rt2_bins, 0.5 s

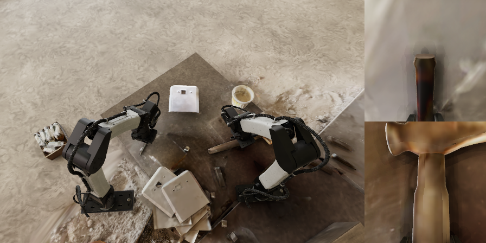R 245 -316 18, 11 -48 -87, -96 -27 2, 35. L 268 164 15, 2 -1 -100, -42 -91 0, 16. Camera -118 23 920, 47 -3 -88, -6 -100 1

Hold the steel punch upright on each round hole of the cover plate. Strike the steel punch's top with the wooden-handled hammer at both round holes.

0 129 127 196 128 128 128 0 128 128 196 128 129 128 42
